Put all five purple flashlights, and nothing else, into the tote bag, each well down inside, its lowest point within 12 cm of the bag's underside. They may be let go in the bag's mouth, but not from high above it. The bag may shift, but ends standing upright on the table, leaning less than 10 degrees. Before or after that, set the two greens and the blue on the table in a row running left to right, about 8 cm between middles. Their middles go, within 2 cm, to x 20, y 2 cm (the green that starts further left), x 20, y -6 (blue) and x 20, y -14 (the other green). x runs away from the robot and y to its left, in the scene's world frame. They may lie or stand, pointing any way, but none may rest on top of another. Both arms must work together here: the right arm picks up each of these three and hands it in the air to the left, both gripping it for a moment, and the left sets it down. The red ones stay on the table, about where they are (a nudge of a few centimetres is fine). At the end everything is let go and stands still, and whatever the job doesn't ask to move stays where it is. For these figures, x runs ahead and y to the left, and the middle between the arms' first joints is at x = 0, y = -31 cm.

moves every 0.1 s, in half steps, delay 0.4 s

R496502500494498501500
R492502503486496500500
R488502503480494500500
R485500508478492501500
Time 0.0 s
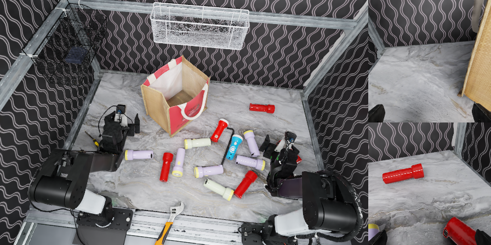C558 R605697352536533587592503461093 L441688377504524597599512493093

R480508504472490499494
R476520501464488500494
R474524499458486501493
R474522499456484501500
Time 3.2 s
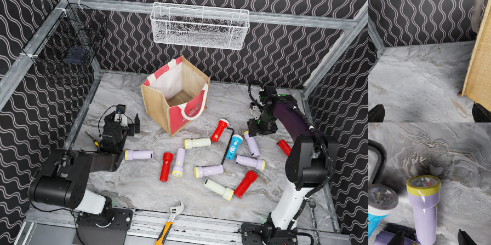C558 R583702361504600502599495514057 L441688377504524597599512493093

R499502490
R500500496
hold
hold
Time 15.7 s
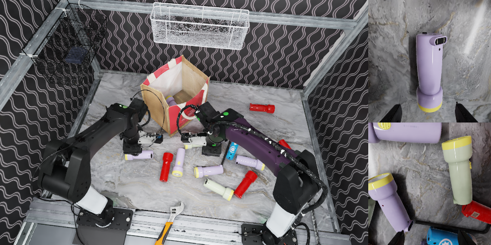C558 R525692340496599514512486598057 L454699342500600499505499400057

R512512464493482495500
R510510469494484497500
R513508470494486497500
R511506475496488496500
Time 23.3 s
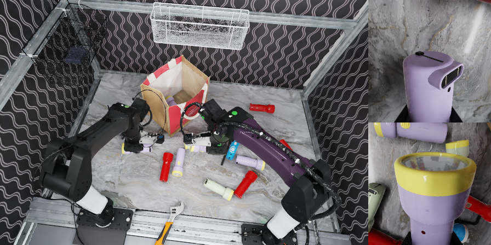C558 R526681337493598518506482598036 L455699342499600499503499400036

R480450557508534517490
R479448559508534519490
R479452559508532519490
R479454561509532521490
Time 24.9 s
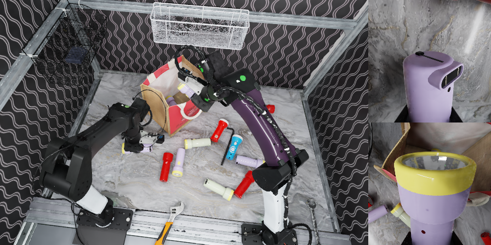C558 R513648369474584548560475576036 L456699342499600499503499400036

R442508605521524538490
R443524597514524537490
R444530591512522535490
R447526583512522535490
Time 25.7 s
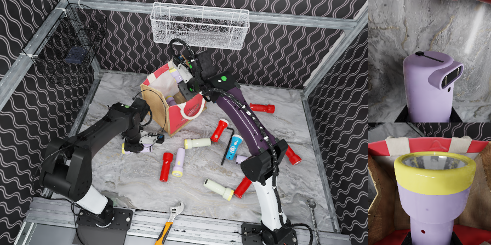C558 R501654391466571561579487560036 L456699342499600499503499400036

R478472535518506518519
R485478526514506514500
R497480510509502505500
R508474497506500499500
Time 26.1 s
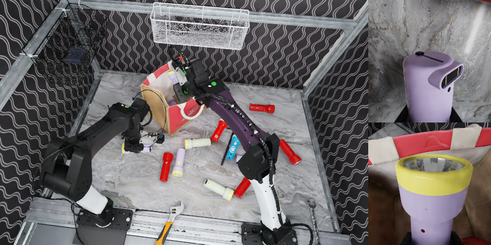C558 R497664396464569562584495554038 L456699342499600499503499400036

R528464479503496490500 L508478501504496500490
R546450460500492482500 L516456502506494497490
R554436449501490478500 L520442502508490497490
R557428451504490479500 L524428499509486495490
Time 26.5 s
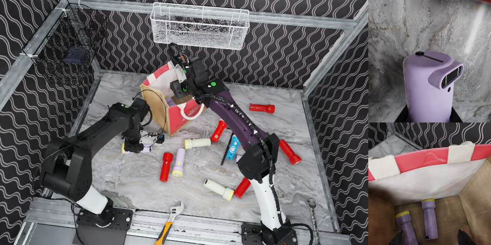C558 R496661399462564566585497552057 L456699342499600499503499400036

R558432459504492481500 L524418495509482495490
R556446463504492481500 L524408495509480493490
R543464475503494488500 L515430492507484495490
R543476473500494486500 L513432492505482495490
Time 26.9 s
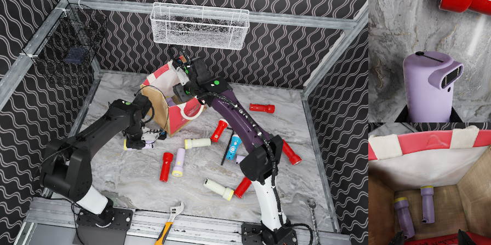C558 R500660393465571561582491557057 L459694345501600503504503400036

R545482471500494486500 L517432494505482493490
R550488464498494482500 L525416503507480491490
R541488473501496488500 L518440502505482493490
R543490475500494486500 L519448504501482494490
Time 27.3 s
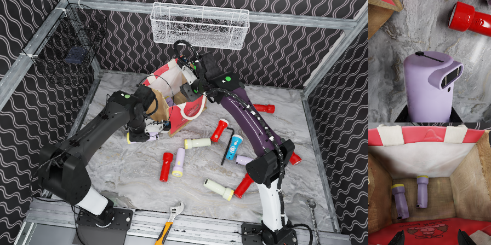C558 R506654387468574559578485560057 L464682347505599509510509401036

R549500472500494484500 L521454508499480494490
R559506467498492482500 L530438517503478492490
R549504472498494484500 L526446515505480491490
R548504476500494486500 L526448517507478489490
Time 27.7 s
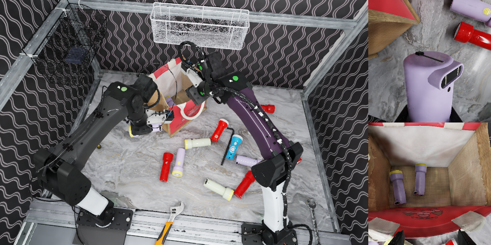C558 R512653382472578556575482564057 L468669349509598516517514403036

R547512474500492486500 L527452525507476487490
R553524470496490482500 L535444538510474483490
R544512481500492486500 L528454533510478485490
R542514483500492486500 L530458537510478483490
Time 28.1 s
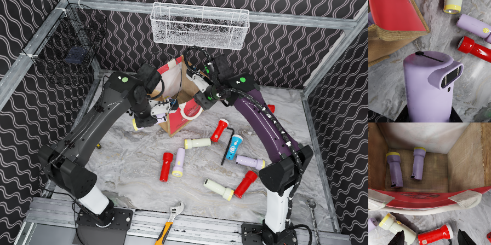C558 R519655378476582552571478567057 L472660352512597520525517405036

R546526477498490484500 L533458542512476480490
R542526479498492486500 L533462544512478480490
R550532476496490484500 L537466554514476478490
R555536473496488482500 L540466566515476476490
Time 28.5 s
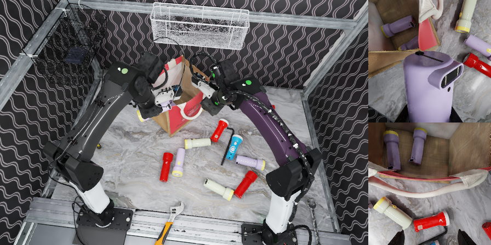C558 R525659373480586547566476571057 L477652358517595528535520409036

R550534476496488484500 L540470566517478476490
R553536474494488485500 L539474572515476476490
R553538470494486485500 L537476574513476476490
R558544463492486483500 L540474582513476476490
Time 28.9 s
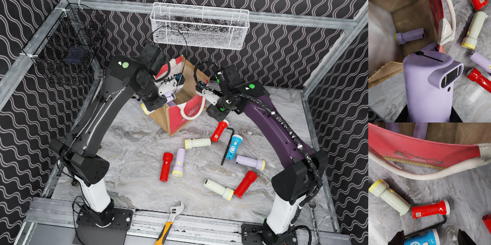C558 R532666369485590541561475576057 L481646364521592534545522414036

R560544461490484483500 L542484586513474474490
R560542461490484485500 L538492586513474474490
R560544459490484485500 L534496587515472472490
R561546453488482485500 L533502593515472472490
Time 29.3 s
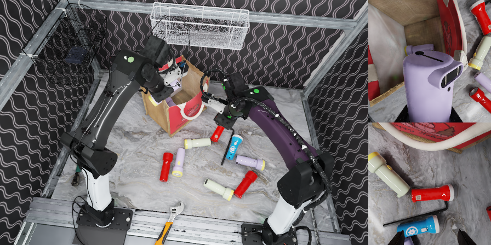C558 R540673363491594534554476581057 L487644373526587541555522419036

R559546453486482486500 L531508597515470472490
R557544453486482487500 L532514599513472472490
R559546451484484488500 L527530593509470475490
R560548445485484490500 L522538586505470475490
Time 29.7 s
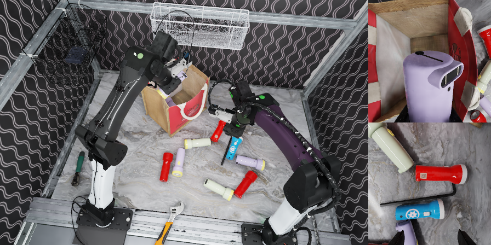C558 R548680357495596526548479585057 L492645382528584545563519425036

R562546442483484490500 L519544580501470478490
R547534456489486493500 L514538567502474482490
R543532459489488493500 L511552557500476482490
R545534454487488495500 L506554552500474482490
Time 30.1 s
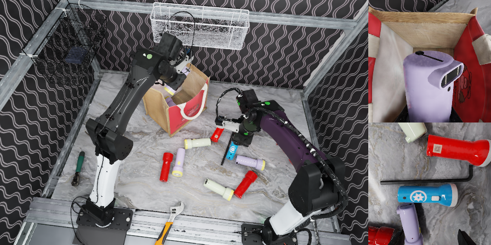C558 R557688350500598517540484590057 L497651393530581550573514433036

R545536452485488496500 L504550548500474482490
R538530461487490495500 L501518542506480483522
R528522466492492497500 L502500538511486487522
R517514476494494499500 L501500530509490491518
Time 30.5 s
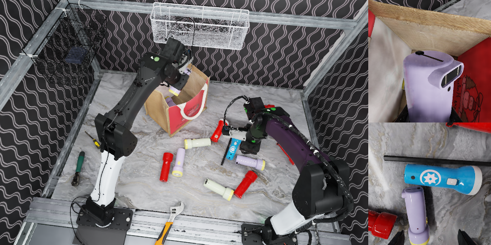C558 R565695342503600508534492594057 L500663401529582549581506442036

R512510482 L499502522507492493500
R507506487 L497494512504492496500
R505504487 L494484501502492496500
R505506487 L497464476498490496500
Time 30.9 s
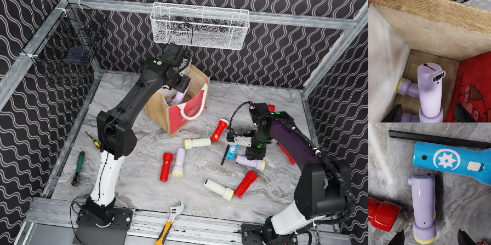C558 R571699337504600502531497595057 L500668404529581550585501448056

R505506487 L498450452493488495500
R505504489 L501438437491486495500
R504502496 L501428421491486495500
L500418415492484497500
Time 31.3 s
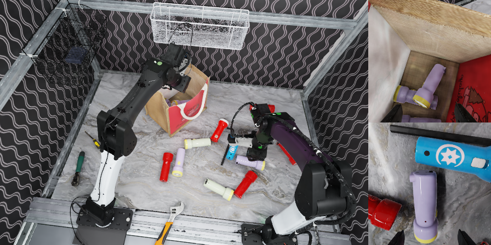C558 R571699337504600501530497595057 L501668404530581550586501449056

L494416410492484497500
L489434437496484498500
L482450434494484501500
L481460428492484503500
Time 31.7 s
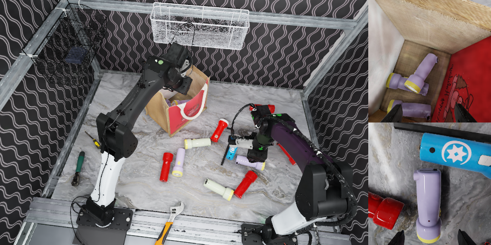C558 R572700335504600501529498596057 L502664396529585545588496452056

L484458417492486503500
L487464407492486503496
L487474403491486505500
L485484409491486505500
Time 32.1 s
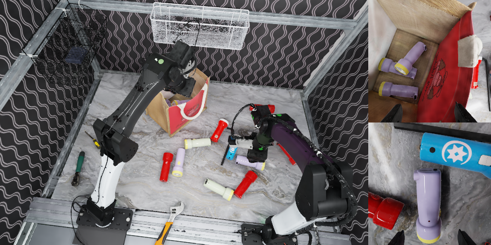C558 R572700335504600501529498596057 L504656386529586541589492455056

L483506419493486505500
L479526424493484507500
L480536432495484507500
L490536445500484502500
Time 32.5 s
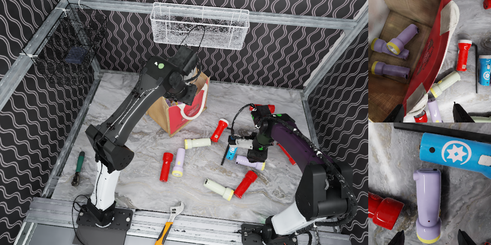C558 R572700335504600501529498596057 L504652370527589536590490458053

L493542455504482500500
L493546459504482500500
L494548464506482499500
L494552466506482499500
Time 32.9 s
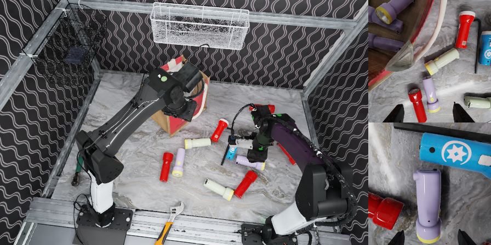C558 R572700335504600501529498596057 L502658355520594527592491461053

L492554469506482501500
L493556471506482501494
L493558473506480501494
L491562473506480501500
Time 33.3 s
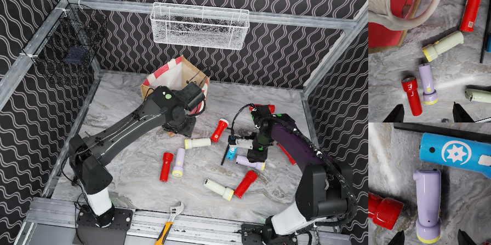C558 R572700335504600501529498596057 L501668345516596523593493465053

L489564475508482503500
L491558479508482503500
L492550483510484501500
L493540491510484501500
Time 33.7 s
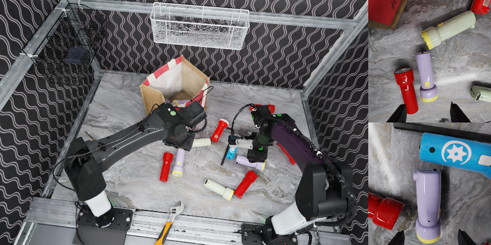C558 R572700335504600501529498596057 L500678338512597521595495469047

L491530495510486501500
L492522499510488499500
L490520499510490501500
L488520499508490503500
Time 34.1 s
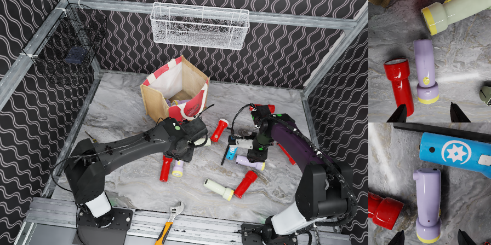C558 R572700335504600501529498596057 L499690331507598519597498474047

L488516499508492503500
L488516501508492503500
L484520500509492505500
L484520500509492505500
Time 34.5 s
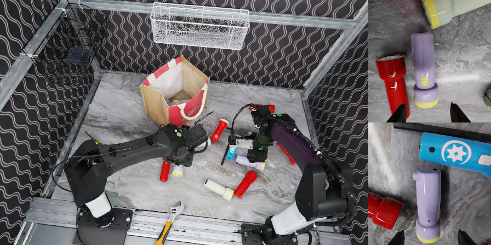C558 R572700335504600501529498596057 L499696329506598519597498478047

L484516500509492505500
L486512504508494503500
L487508506508494503500
L485506508508494503500
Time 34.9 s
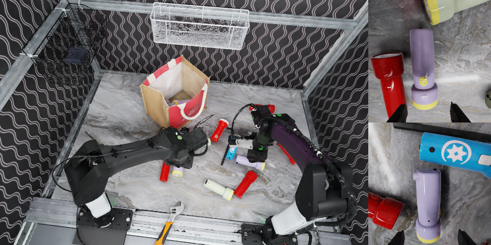C558 R572700335504600501529498596057 L499698328506598520598498479047

L485504508507496505500
L485504506507496505500
L485504506507496505500
L484504504507496505500
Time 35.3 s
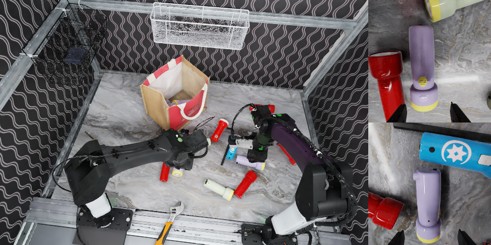C558 R572700335504600501529498596057 L500699327506598520598498480047

L490500503504496504500
L496494504
L500494502
L502494500
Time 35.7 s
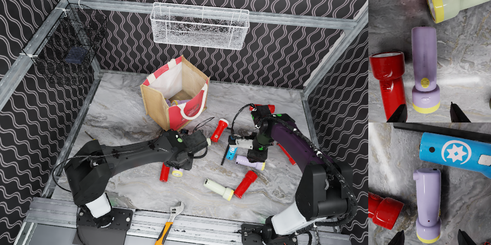C558 R572700335504600501529498596057 L498700327504598521598500481047

L502494500
hold
hold
hold
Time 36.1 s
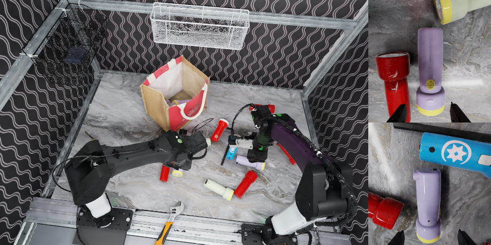C558 R572700335504600501529498596057 L497700328503597523598502482047

R500518500 L505514511
R502536500 L509532521
R502554500 L509550527500502498500
R501562506 L507572529
R499568510 L501584528496504504500
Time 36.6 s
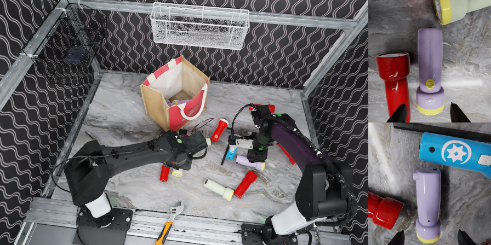C558 R572700335504600501529498596057 L498700328503597523598501482047

R499570512 L501584524496504504500
R499560512 L504572520
R500550514 L504562516
R499532512 L501544512
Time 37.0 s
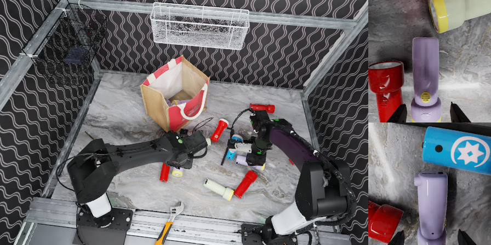C558 R572706334504600500530499596057 L499703330505597525598499483047

R499520510 L499534506
R501514506 L494526503
R500512502 L492526501496504502500
R500512500498500498460 L492526501495504505464
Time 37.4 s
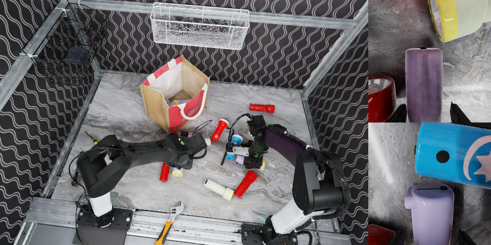C558 R572715334504600500530498595057 L500713333504597525598500482047

R500514498498498498460 L492526499495504505464
R500512498498498498473 L494522499494502503477
R500510496498500498477 L494520499494502503477
R500510498498500498477 L494520499494500503477
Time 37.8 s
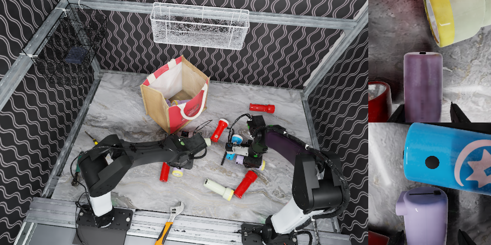C558 R572716336504600502530497595048 L500714334505597525598500482041

R500510498498500500477 L494520497
R500478498 L493490495495500505490
R500448498 L493458495496500504490
R500410498 L493420495
